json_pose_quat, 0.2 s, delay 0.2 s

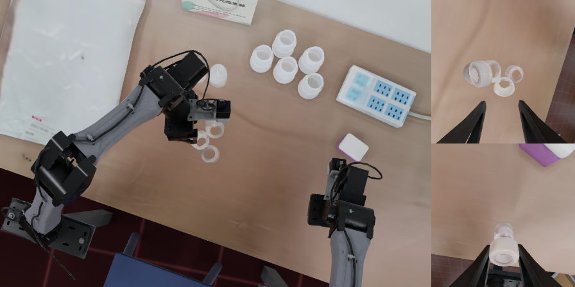R 258 -284 74, 4 2 -100, 22 -98 -1, 44. L 331 60 65, -21 -40 -89, -89 -30 34, 55. Camera 208 -39 1412, 8 3 -100, 33 -94 0
{"right": {"position": [0.258, -0.284, 0.074], "rotation": [0.008, -0.994, -0.109, -0.022], "gripper": 0.044}, "left": {"position": [0.331, 0.060, 0.065], "rotation": [0.233, 0.805, -0.545, 0.027], "gripper": 0.055}}

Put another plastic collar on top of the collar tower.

{"right": {"position": [0.251, -0.286, 0.067], "rotation": [0.002, -0.994, -0.107, 0.006], "gripper": 0.033}, "left": {"position": [0.328, 0.060, 0.069], "rotation": [0.239, 0.808, -0.539, 0.016], "gripper": 0.054}}
